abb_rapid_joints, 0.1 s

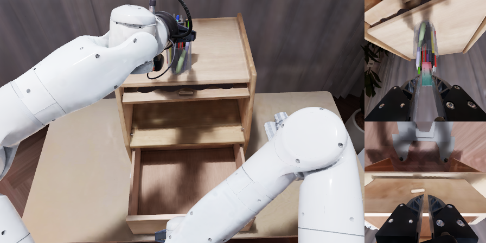R joints 18 -82 -32 -133 -10 37 64, 248 15 139, 38 1 -93, -3 100 -1, 8. L joints -35 -60 14 -85 40 -31 -44, 622 31 536, 83 -23 -50, 27 96 0, 20. Camera 9 -3 983, 58 2 -81, 0 -100 -3
T_ROB_R: MoveAbsJ [18.4,-82.2,-32.4,-133.4,-10.0,37.1,63.6], vmax, fine, tool0;
T_ROB_R: g_MoveTo 8.1;
T_ROB_L: MoveAbsJ [-35.4,-60.2,14.2,-84.6,40.2,-30.5,-43.5], vmax, fine, tool0;
T_ROB_L: g_MoveTo 20.1;

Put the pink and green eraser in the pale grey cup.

T_ROB_R: g_MoveTo 7.8;
T_ROB_L: MoveAbsJ [-34.7,-59.7,14.4,-85.7,40.8,-29.5,-43.4], vmax, fine, tool0;
T_ROB_L: g_MoveTo 0.0;
